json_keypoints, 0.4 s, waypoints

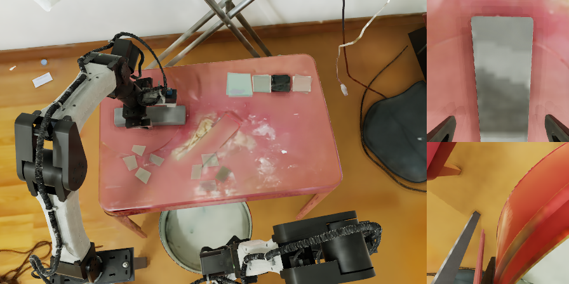R -16 -72 -95, 0 -2 -100, 74 68 -1, 4. L 404 141 33, -3 -26 -97, -100 9 0, 94. Camera 3 -9 856, 33 -3 -94, -11 -99 -1
{"right": {"points": [-15.5, -69.4, 25.0, -24.5, -79.7, -94.8, -7.0, -63.5, -95.1]}, "left": {"points": [407.6, 172.0, 148.5, 347.6, 146.3, 32.8, 461.1, 136.0, 32.4]}}

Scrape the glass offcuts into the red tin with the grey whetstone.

{"right": {"points": [-15.5, -69.5, 25.0, -23.1, -78.4, -94.8, -8.4, -64.9, -95.1]}, "left": {"points": [404.5, 173.5, 140.4, 343.7, 147.5, 25.2, 457.4, 139.4, 23.4]}}
